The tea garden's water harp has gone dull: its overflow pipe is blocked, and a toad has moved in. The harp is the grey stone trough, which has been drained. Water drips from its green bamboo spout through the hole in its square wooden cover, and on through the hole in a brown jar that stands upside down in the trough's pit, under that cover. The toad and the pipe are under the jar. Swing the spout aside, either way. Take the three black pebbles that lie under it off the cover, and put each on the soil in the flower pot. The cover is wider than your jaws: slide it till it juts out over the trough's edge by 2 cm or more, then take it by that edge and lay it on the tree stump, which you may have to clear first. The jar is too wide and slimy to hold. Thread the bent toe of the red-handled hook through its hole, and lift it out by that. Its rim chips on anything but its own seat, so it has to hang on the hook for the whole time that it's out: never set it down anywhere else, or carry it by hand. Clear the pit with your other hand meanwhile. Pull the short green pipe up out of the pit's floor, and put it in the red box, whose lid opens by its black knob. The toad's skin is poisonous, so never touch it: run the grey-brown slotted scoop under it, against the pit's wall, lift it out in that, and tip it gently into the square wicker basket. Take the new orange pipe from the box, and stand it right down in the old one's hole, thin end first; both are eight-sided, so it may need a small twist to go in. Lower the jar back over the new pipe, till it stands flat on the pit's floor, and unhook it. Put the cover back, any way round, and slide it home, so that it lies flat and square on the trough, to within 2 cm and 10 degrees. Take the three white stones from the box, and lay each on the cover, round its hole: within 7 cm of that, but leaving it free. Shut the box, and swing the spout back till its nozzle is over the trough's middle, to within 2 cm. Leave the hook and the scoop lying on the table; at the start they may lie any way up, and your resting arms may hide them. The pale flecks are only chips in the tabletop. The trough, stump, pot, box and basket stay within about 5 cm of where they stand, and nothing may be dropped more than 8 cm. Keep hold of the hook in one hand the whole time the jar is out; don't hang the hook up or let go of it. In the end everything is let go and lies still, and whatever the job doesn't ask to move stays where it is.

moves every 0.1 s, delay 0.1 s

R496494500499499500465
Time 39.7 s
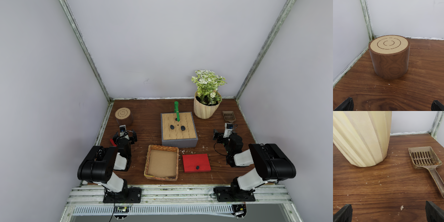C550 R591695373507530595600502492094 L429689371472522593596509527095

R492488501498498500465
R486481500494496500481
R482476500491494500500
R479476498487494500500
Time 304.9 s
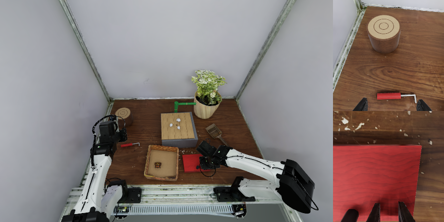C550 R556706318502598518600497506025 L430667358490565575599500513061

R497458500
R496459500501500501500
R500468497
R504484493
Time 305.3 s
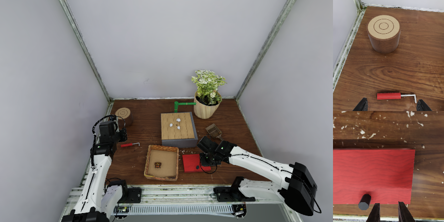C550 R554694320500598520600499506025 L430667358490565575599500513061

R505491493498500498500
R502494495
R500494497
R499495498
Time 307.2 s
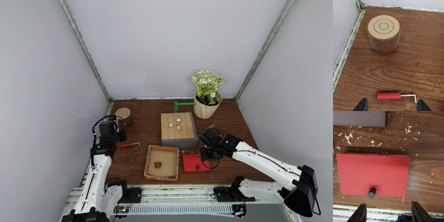C550 R553682328497597525599500513059 L430667358490565575599500513061

R484479579515474500500
R483476580517471499500
R482474581519470498500
R482474582520470496500
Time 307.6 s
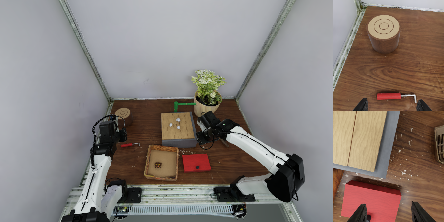C550 R550676349492593535595497531059 L430667358490565575599500513061

R482475582520469494500
R483475583521469492500
R484475583522468490500
R484476582523468488500
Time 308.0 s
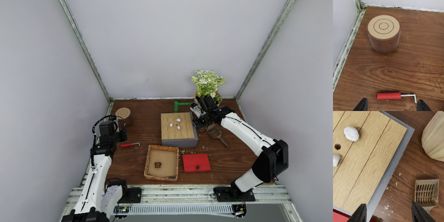C550 R546667377485585550581482555059 L430667358490565575599500513061

R484476581524468487500
R485477580523471486500
R487479580523473486500
R490499564514480489500
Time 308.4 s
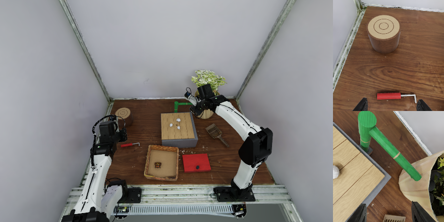C550 R542660398480576561564463568059 L430667358490565575599500513061

R493521547505488492500
R495537526496493494500
R496542515493496495500
R498535508493497497500
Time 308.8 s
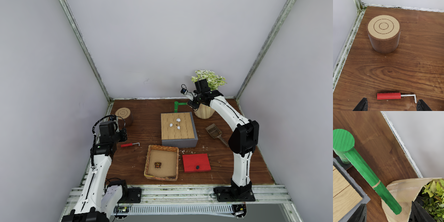C550 R540664411479575563552454572059 L430667358490565575599500513061

R499528506494498498500
R499518506496498499500
R499512506
R499510505
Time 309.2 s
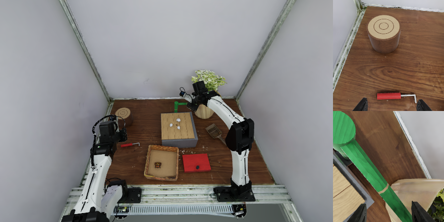C550 R540670411481579559550457575059 L430667358490565575599500513061

R499510505
R499511506
R499511506
R499510505
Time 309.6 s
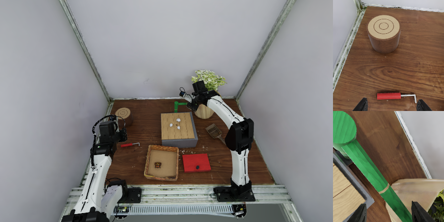C550 R540670411481579558549457575059 L430667358490565575599500513061

R499507505
R500506505
R500506505
R499506505
R499506505
R499506505
R499506505
R499507505
R500506504
R500503504
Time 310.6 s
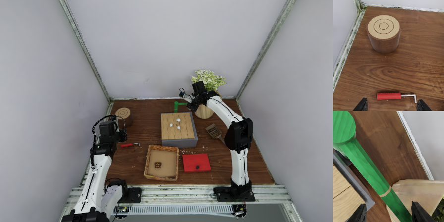C550 R540672412481580557549458576059 L430667358490565575599500513061

R499500503
R499500503
R499500503
R499500503
R499500503
R499500503
R500501502
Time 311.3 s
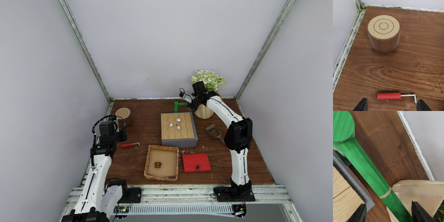C550 R540672412480580557549458576059 L430667358490565575599500513061

hold
hold
hold
hold
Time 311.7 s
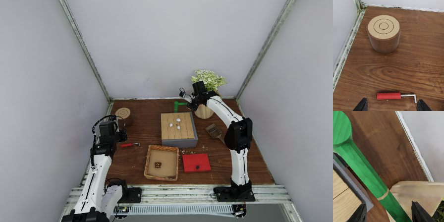C550 R540672413480579558549457576059 L430667358490565575599500513061

R500502499
R497502491499501501500
R494501483499501503500
R490500473498507508500
R488488466498513514500
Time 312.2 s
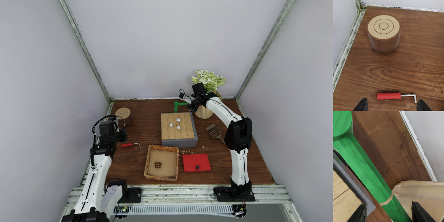C550 R540677411480580556551459576059 L430667358490565575599500513061

R481481461496516517500
R476482460495517519500
R472485463494517519500
R471488463493517519500
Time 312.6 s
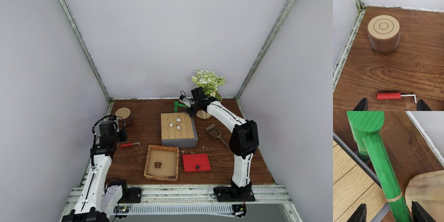C550 R535675400477580555566471569059 L430667358490565575599500513061

R467489467492517519500
R465490470492516518500
R463489475492515517500
R463489478492514516500
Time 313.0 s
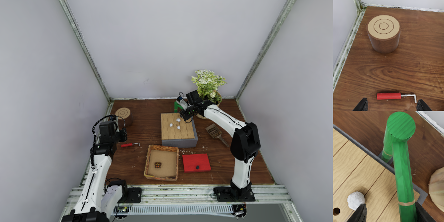C550 R526675393474581552578485561059 L430667358490565575599500513061

R464489483493512514500
R465488489494509512500
R469491493495507510500
R474494495496506508500
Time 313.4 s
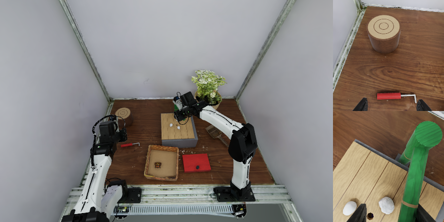C550 R517673389470581550585498553059 L430667358490565575599500513061

R483495495497504506500
R488495495498502504500
R491495496
R492495496
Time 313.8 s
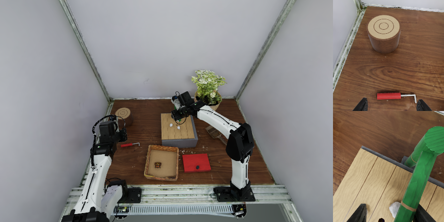C550 R513673389469581550587503549059 L430667358490565575599500513061

R492496495
R492496495
R492496495
R492496495
R492496495
R492496495
R492496495
R493496496
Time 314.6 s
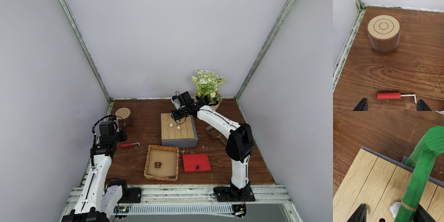C550 R513673389469581549587504548059 L430667358490565575599500513061

R494496497
R496496498
R498497499
R498497500
